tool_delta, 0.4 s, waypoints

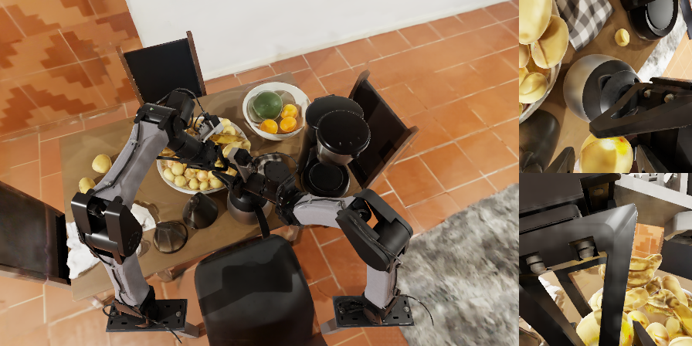R -109 733 451, -89 2 45, 45 1 89, 43. L -116 729 450, 57 82 0, 76 -53 -37, 51. Camera 934, 0 86 51, 100 0 0

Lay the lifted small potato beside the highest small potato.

R501501498500500500457 L499500484500500500501
